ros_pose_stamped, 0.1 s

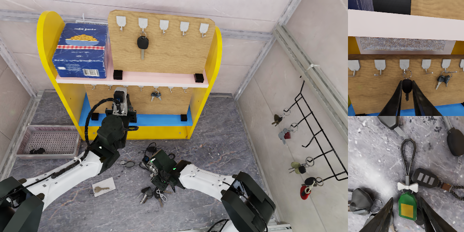R 260 -71 17, 25 21 -94, 78 -63 6, 52. L 470 66 311, 99 -10 5, -10 -99 2, 19. Camera 1 2 861, 57 -16 -81, -9 -99 14
right_pose: {position: {x: 0.2601, y: -0.0707, z: 0.0166}, orientation: {x: -0.888, y: -0.429, z: -0.161, w: 0.042}}
right_gripper: {position: 0.0520}
left_pose: {position: {x: 0.4698, y: 0.0656, z: 0.3109}, orientation: {x: 0.689, y: -0.027, z: 0.723, w: 0.042}}
left_gripper: {position: 0.0191}

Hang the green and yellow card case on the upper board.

right_pose: {position: {x: 0.2601, y: -0.0707, z: 0.0166}, orientation: {x: -0.888, y: -0.428, z: -0.161, w: 0.042}}
right_gripper: {position: 0.0518}
left_gripper: {position: 0.0139}
